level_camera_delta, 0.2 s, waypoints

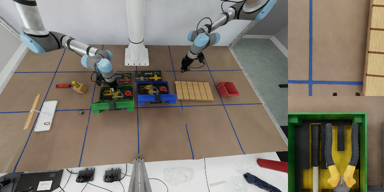R -209 746 399, 0 100 0, -8 0 100, 27. L 390 683 587, 0 100 0, 6 0 -100, 31. Camera 807, 5 91 42, 100 -5 0

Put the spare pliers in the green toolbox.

R499519500500500500473 L500500500500500500501
